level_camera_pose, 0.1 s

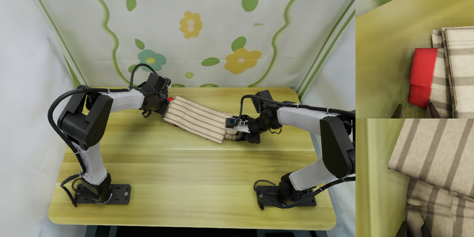R 226 818 387, -46 89 4, 8 0 100, 12. L -89 815 544, 22 87 44, 88 1 -47, 23. Camera 837, -2 86 51, 100 2 0
R557704347454589504508500600012 L478704386522587544588501453023

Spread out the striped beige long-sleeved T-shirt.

R557704347454589504508500600000 L478704387523588542588499452022
